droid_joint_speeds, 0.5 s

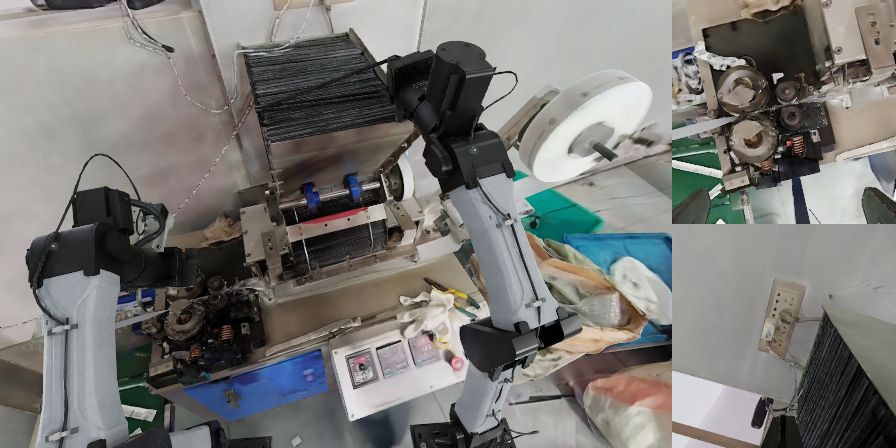R joints 15 105 137 -27 3 77, 485 -133 593, 97 21 10, 14 -19 -97, 5. L joints 13 78 98 -84 5 11, 277 302 313, 45 1 -90, 1 -100 0, 92. Camera -73 -6 832, 65 -2 -76, -6 -100 -3

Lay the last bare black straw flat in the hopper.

[-0.07, -0.02, -0.04, 0.03, -0.21, -0.14, 0.63, 0.00, 0.00, 0.00, 0.00, 0.00, 0.00, 0.00]
